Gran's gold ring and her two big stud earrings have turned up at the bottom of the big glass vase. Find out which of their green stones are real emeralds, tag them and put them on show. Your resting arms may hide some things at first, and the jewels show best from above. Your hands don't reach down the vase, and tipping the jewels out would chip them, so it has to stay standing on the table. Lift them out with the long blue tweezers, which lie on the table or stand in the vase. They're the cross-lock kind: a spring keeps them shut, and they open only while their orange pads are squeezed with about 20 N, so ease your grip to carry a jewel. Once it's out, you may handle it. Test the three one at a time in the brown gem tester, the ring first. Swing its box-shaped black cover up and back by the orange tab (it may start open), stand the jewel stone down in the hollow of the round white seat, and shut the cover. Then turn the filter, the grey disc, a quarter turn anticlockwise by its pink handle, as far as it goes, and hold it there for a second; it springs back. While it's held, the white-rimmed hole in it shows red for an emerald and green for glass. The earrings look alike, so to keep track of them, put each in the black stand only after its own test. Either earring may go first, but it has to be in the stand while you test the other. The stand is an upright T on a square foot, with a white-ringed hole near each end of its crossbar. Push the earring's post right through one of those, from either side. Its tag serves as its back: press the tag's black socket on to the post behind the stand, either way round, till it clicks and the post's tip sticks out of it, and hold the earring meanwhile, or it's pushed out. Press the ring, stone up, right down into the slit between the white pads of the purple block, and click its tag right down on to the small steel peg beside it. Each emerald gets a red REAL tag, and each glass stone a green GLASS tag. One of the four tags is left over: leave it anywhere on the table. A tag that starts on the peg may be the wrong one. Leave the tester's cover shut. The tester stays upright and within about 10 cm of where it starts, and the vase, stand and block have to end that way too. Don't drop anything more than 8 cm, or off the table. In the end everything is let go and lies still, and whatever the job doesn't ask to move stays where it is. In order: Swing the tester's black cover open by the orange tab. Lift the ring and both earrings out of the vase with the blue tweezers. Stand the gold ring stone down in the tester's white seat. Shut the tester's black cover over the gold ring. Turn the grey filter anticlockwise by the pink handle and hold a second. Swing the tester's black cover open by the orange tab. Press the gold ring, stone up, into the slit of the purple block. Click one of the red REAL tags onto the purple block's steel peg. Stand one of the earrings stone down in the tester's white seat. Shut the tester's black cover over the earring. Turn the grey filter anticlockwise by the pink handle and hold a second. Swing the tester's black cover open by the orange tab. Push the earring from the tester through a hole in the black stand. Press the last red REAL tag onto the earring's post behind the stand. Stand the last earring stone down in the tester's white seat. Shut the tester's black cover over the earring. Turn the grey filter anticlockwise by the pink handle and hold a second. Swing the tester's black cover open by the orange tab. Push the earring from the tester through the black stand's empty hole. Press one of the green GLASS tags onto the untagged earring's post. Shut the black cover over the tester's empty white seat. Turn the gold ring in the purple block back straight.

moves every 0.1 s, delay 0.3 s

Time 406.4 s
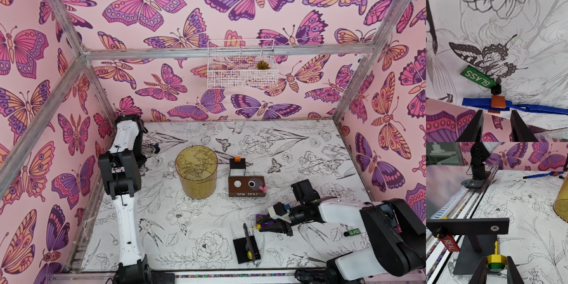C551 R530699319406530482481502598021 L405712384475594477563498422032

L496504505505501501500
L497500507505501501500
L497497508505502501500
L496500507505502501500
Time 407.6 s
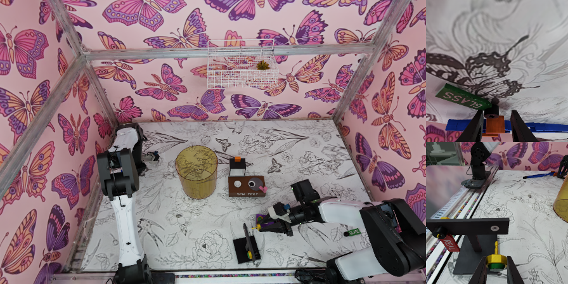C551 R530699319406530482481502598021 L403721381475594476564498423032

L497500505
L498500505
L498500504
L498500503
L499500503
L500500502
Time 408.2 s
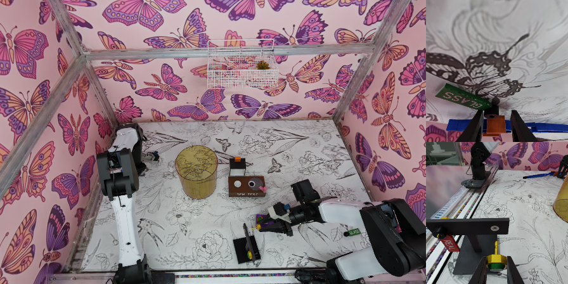C551 R530699319406530482481502598021 L403721381475594477563498422032

hold
hold
L501500501500500500494
L501500500500500500494
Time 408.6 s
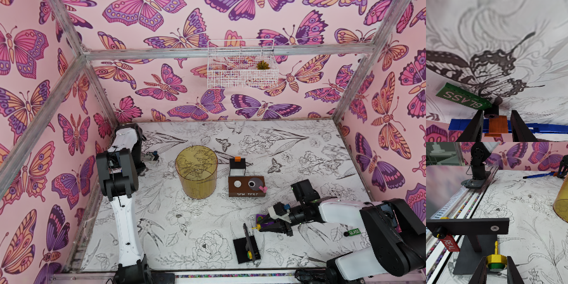C551 R530699319406530482481502598021 L402721382474594478563499422032

L502499500499500500488
L503499499499500500488
L503500498499500499488
L504500496498500498490
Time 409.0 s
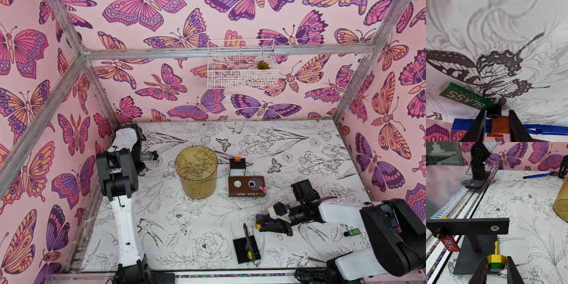C551 R530699319406530482481502598021 L402721383473594479563501422024

L504500497498500499491
L504500497498500499492
L503500497498500499495
L502500496498500499504
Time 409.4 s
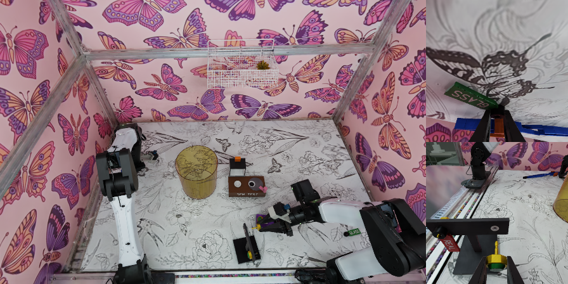C551 R530699319406530482481502598021 L401721383473594480563502422015

L502500497
L501500497
L500500498
hold
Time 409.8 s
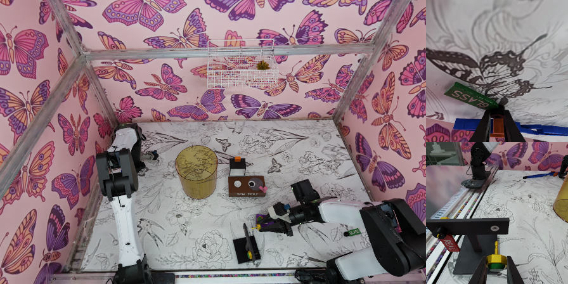C551 R530699319406530482481502598021 L402721383474594480563501422015

hold
hold
L498501502
L498501502
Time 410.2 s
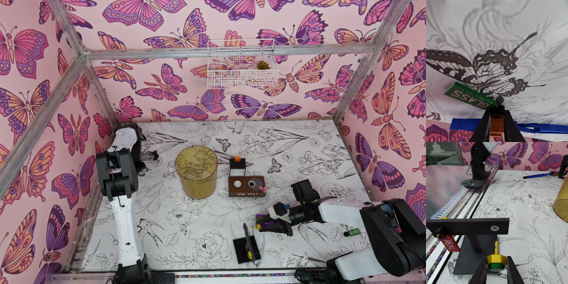C551 R530699319406530482481502598021 L402721382475594478563499422015

L498498502
L499494502
L500487498501500499500
L502480494502501498500
L506472483504502494500
L510462473507503490500
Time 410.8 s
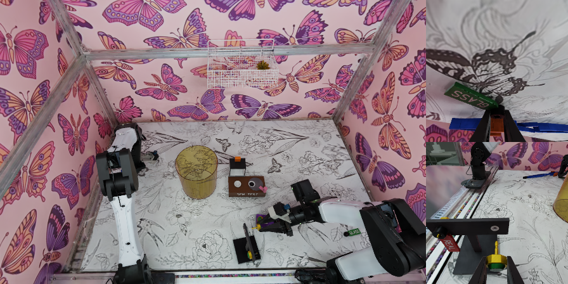C551 R530699319406530482481502598021 L402721382475594477563498422015

L513457467510504487500
L511456471515503486500
L511464474515504486500
L515472474514504485500
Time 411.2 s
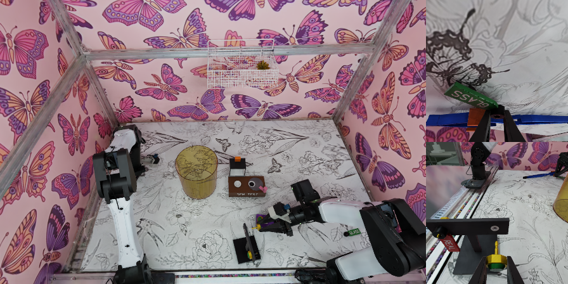C551 R530699319406530482481502598021 L406716372482595476561491421015

L519477474514505484500
L521478474514505484500
L525479476514505484500
L529481477515505484500
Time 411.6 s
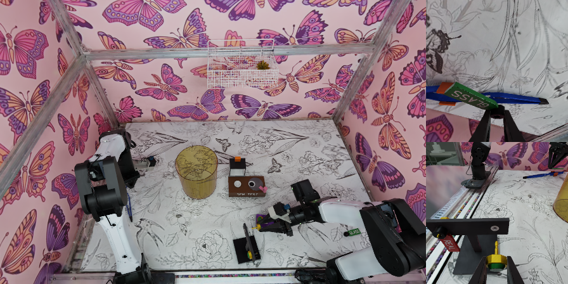C551 R530699319406530482481502598021 L409708362494598483559490420015

L531484478514505484500
L534487479514505484500
L536489482514504484500
L539491481514504484500
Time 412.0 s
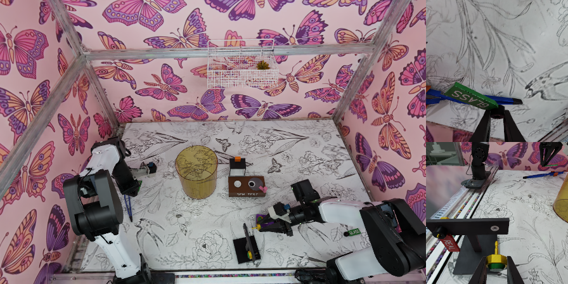C551 R530699319406530482481502598021 L417704351509599491554487417015

L529492490512503488500
L531492490512504488500
L535493490513504487500
L542494482513505485500
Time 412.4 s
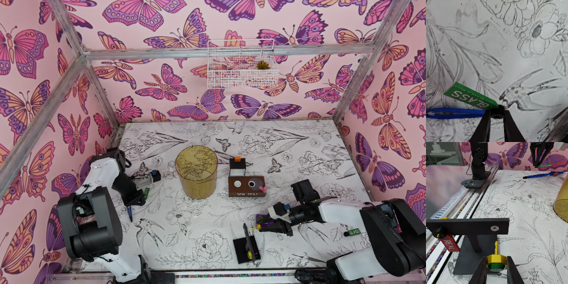C551 R530699319406530482481502598021 L427703342523597497550485415015

L532492489512504488500
L532491491512503488500
L535493489512503487500
L542494481512504485500
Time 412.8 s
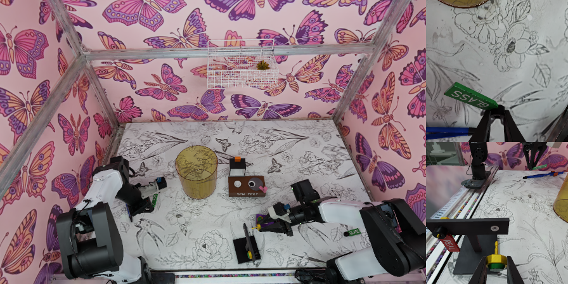C551 R530699319406530482481502598021 L437703335535594502545485412015

L532492488511502488500
L532491490511501487500
L535493488511501485500
L542494481511502483500
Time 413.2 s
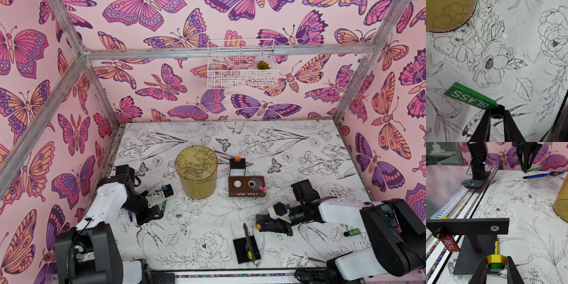C551 R530699319406530482481502598021 L446702329544590506541486410015

L532493488510501486500
L532491491510501486500
L535492489510501484500
L542493483511502483500
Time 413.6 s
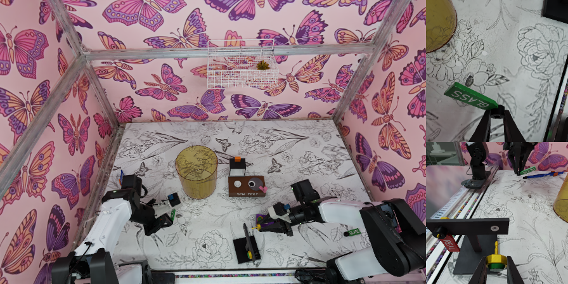C551 R530699319406530482481502598021 L456702322554583510536487408015

L546491485511502481500
L548490491511502479500
L546489496510500479500
L547488502511500478500
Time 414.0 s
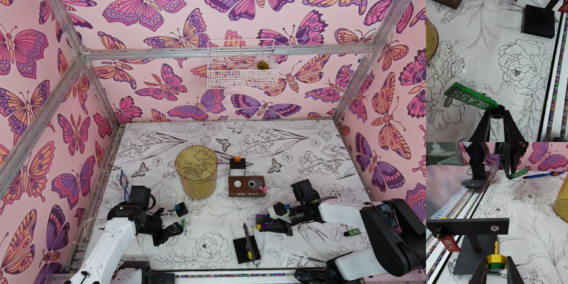C551 R530699319406530482481502598021 L465702316562577512532489406015

L549484507512499477500
L548482511513499478500
L549480516514498477500
L550478520515497476500
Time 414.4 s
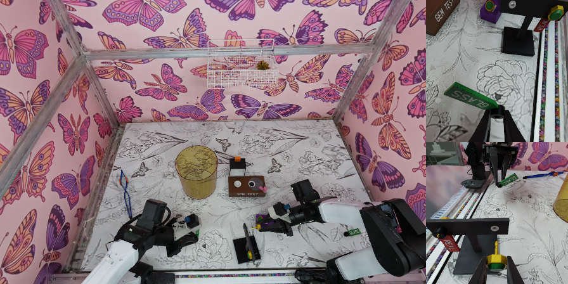C551 R530699319406530482481502598021 L481703309576564512524490403015

L546477521515496477500
L544471522516496477500
L541464524517496478500
L537460522518496478500
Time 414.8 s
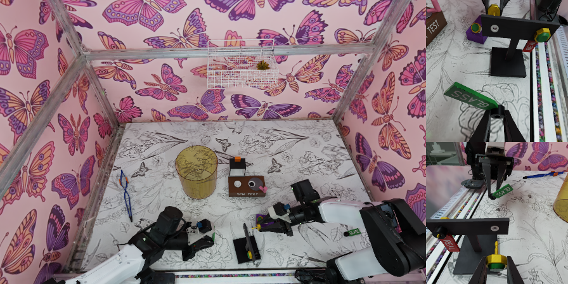C551 R530699319406530482481502598021 L493708307582556509519488403015

L531462519516497480500
L527464517515497482500
L522466515513497484500
L520467513512498486500
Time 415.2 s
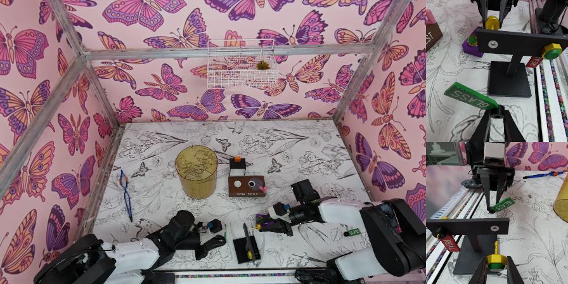C551 R530699319406530482481502598021 L503707310587548512519491402015

L519467513511498486500
L518469512510498487500
L517471511509498488500
L516471510509498489500
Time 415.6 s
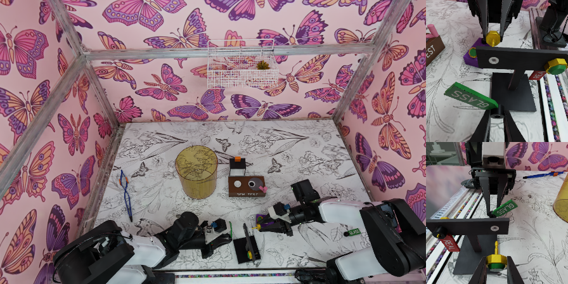C551 R530699319406530482481502598021 L506707311589544514519494402015

L513471510509498489500
L510472509508498490500
L507475508507499491500
L507475507507499491500
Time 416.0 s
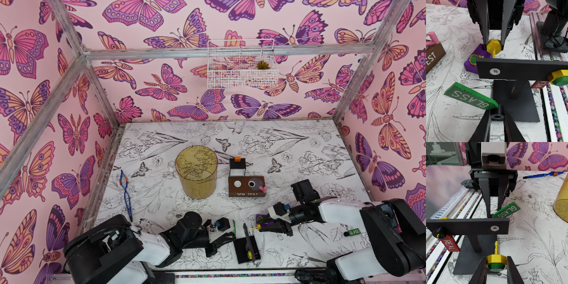C551 R530699319406530482481502598021 L510706313589542515519495402015

L507476506507499491500
L506477506507499491500
L506478505507499492500
L504481504505500493500
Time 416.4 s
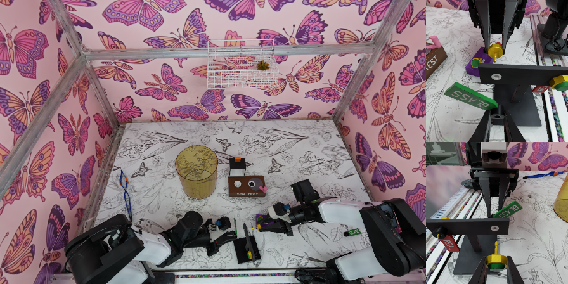C551 R530699319406530482481502598021 L510705313590541516520496402015

L503486503504500495500
L502492502502500497500
L500498500
L500500500
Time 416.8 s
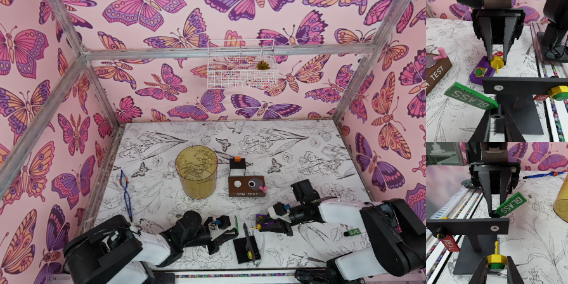C551 R530699319406530482481502598021 L512701314592535519520499402015

hold
L499502500
hold
L499502499
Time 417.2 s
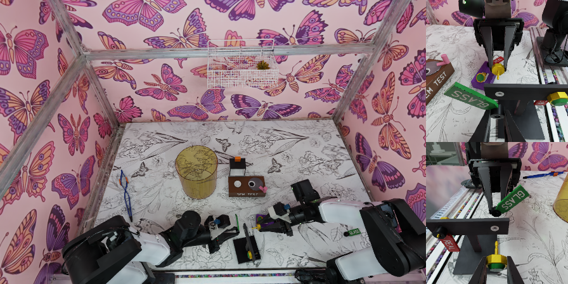C551 R530699319406530482481502598021 L512699315593532519520500402015

L500502499
L500502499
hold
L500502499
R497499499500500498490 L502502499
R495498497501500497490 L503501499500501500500
R496497498 L504501500
R495499498 L506501500
R495502498 L509500500500502499500
R495503497 L509499500
R497503497 L509498500
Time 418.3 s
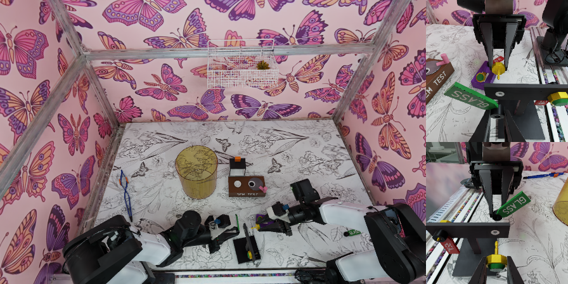C551 R529698319407532482481500598021 L512699315592533519520500402015

R499503498 L508498499
R499502498 L507498499
R500503497 L504499500
R500503497 L503499501
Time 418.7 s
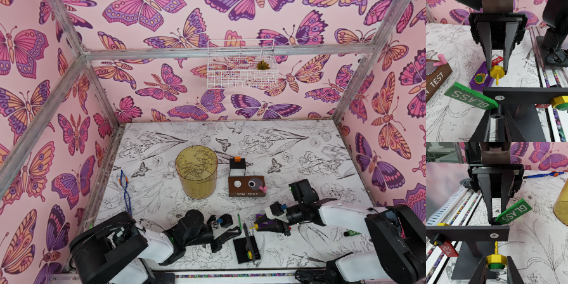C551 R528698319407532482482500598021 L515699315593533518519499402015

R500502497 L502499501
R500501498 L502499501
L502499500
hold
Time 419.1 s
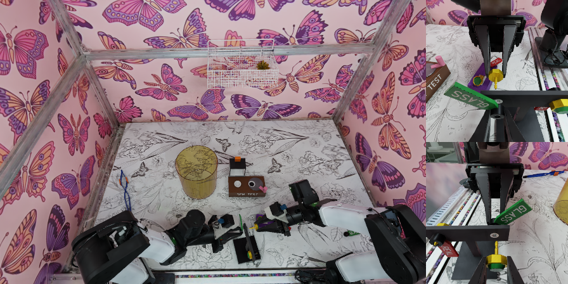C551 R528699318407532482482501598021 L515699315593532517518499402015

hold
hold
hold
hold
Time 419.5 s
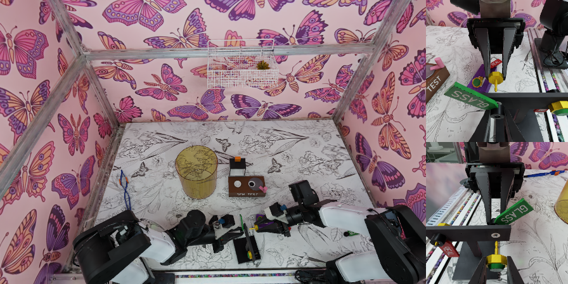C551 R528699318407532482482501598021 L516699315593532517518500402015

hold
hold
R499500500
R499501499 L501501500
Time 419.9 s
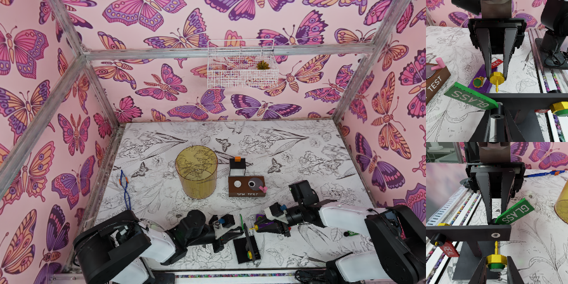C551 R528699318407532482482501598021 L516699315593532518519500402015

R497501499499499501490
R497501499 L502501500
R496500500 L502501501
R496501500 L503500501
R497502499 L502500501
R497502500 L502499500
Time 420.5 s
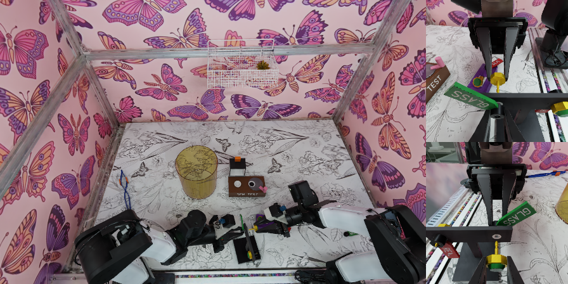C551 R527699317407532482481501598021 L516700315593532517519500402015

R498502500
R499502501
R500503501
R500503501
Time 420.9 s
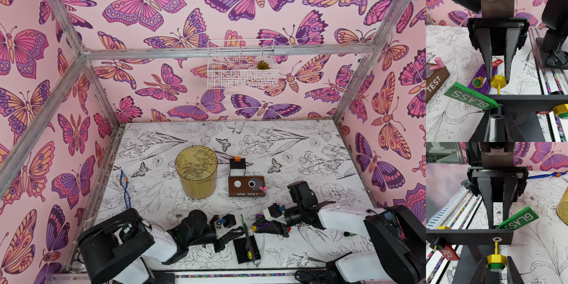C551 R526698317407531481481501598021 L517700315593532517518500402015

R500502501
hold
hold
hold
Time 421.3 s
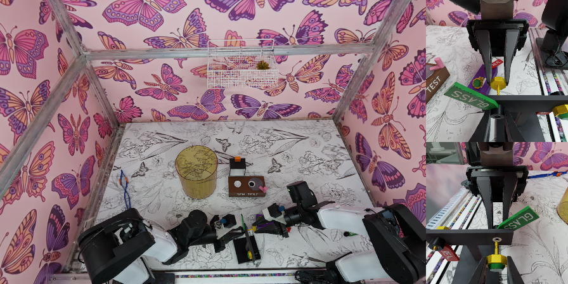C551 R526699317407531481481502598021 L517700315593532518519500402015

R499500501
R499499501
hold
R498499500
R498499499
R497499499
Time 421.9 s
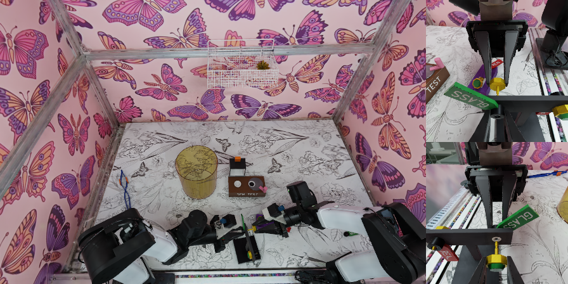C551 R526699317407531481481502598021 L517700315593532518519500402015

R497500499
R497500499
R498501498
R498501498
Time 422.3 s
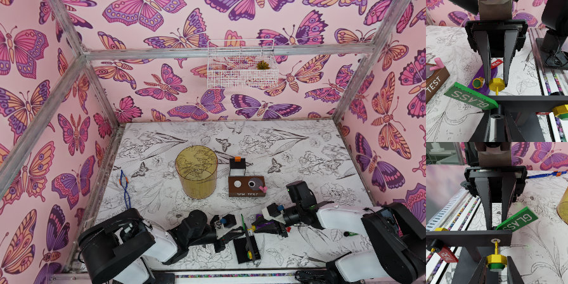C551 R526699317407531481481502598021 L517700315593532518519500402015

R498500499
hold
hold
hold
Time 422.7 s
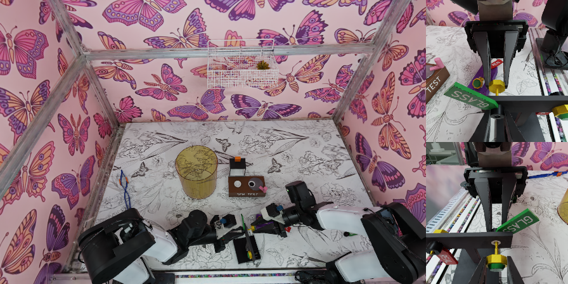C551 R525699317407531481481503598021 L517700315593532518519500402015

R499500499501500501490
R499500499501500502490 L500501500
R499500499501500503490
R498499500500499503490
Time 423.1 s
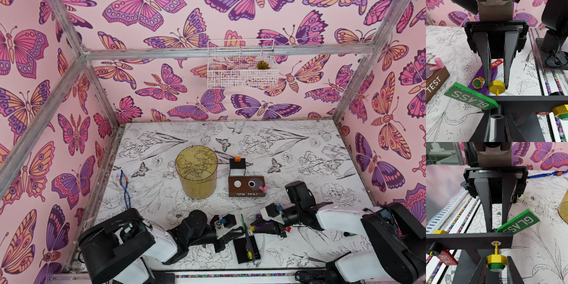C551 R525699317407531481481503598021 L517700315593532518519500402015

R498499499 L500500500
R497499499 L501500500
R498499499
R498499499
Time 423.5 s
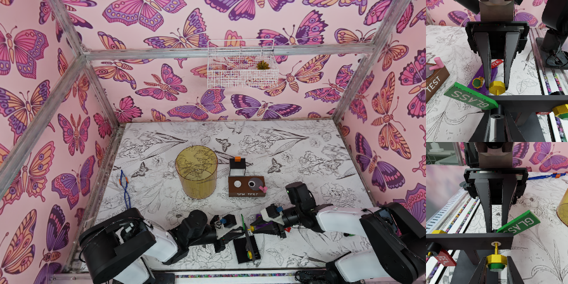C551 R524699317406530482481501598021 L517700315593532518519500402015

R497499499 L501500501
R496499499 L502500500
R494499498 L502500500
R492499498 L502499500
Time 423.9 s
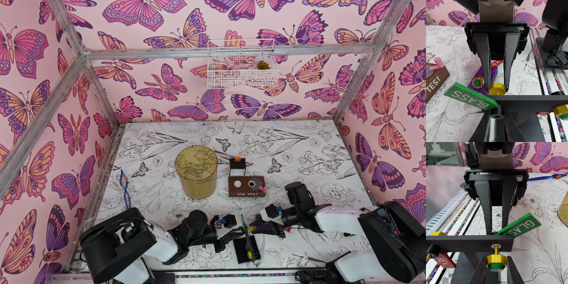C551 R524699317406529481481501598021 L517700315593532518519500402015

R491499498 L502500500
R490499498 L503500500
R492499499 L503500501
R493499499 L503500501
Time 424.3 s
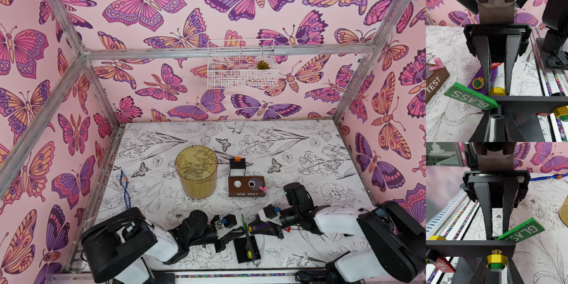C551 R522699317406529481481501598021 L517700315593532518519500402015

R492499499 L504500500
R492499498 L504500501
R494499499503498501490 L502500500
R496499499503498501490 L500500499
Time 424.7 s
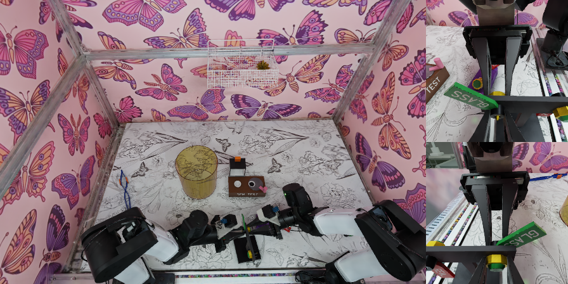C551 R521699316406529482482504598021 L517700315593532518519500402015

R496499499503498501490
R496499499503498501490
R496499499503498501490
R496499498503498501490
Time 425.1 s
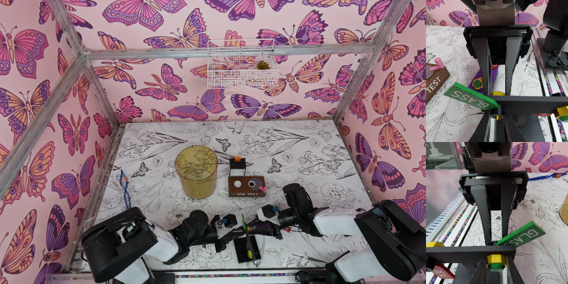C551 R521699317406529482483504598021 L517700316593532518519500402015

R496499498503498501490
R496499498503498501490
R496499499503498501490
R496499499503498501490
R496499498503498501490
R496499498503498501490
R496499498503498501490
R496499499502498501490
R496499499502498501490
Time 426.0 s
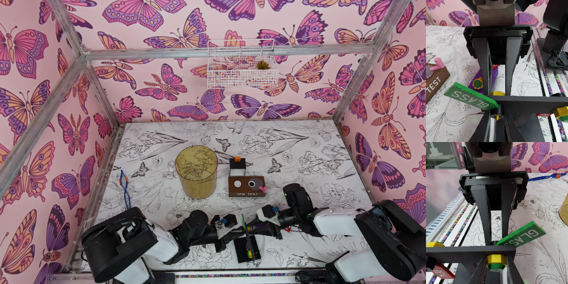C551 R521699317406529482483504598021 L517700316593532518519500402015

R498499499501499500515 L500500500500501500515
R501500500500500500515 L500501500500500500515
R502500500500500500512 L499501500500500500510
R502500500
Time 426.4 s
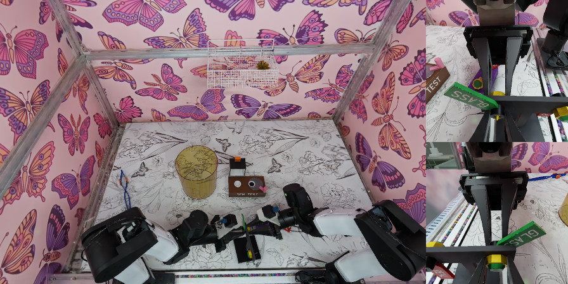C551 R521699317406529482483504598022 L517700316593532518519500402017

R506500501 L495500500
R510500501 L491500499
R517496502 L483496498
R520490502 L478493495
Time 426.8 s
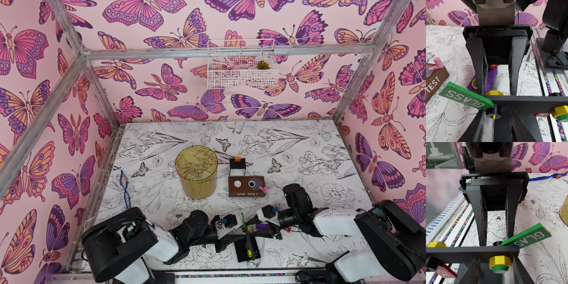C551 R521699316406529482483504598035 L517700315593532518519500402029

R519486502 L475493495
R517486498500497502500 L477500494499500503500
R512491494498496502500 L482509494497501505500
R514489494497496502500 L480509492496501506500
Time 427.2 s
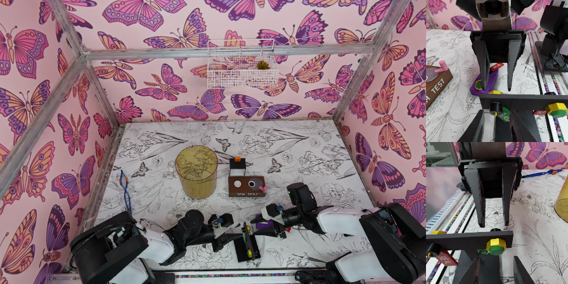C551 R526699318406530485485504599035 L515696315594529519519501402029

R517484496498497502500 L476506492497501506500
R515484498498498503500 L479505493497500505500
R509489493497497503500 L485511493497500505500
R504493489496497503500 L490521493495501507500
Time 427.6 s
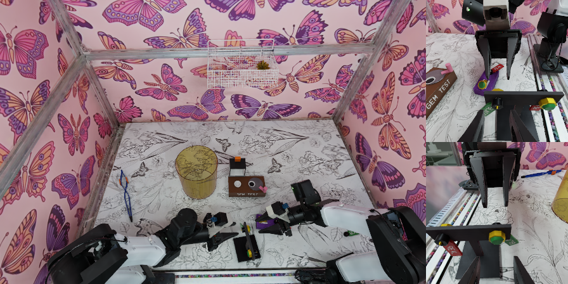C551 R530697319406531484484503599035 L511693315594528519519501402029

R502494493497498503500 L491521494495500506500
R501493497498499504500 L492517495497500505500
R501492498498499504500 L492515496497500504500
R501493499498500503500 L494511498498500503500
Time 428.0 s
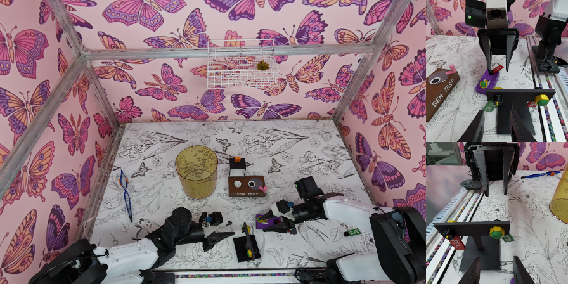C551 R532696319407532483483503599035 L508690314594528519519502402029

R500495500 L497505499
R500498500
hold
hold
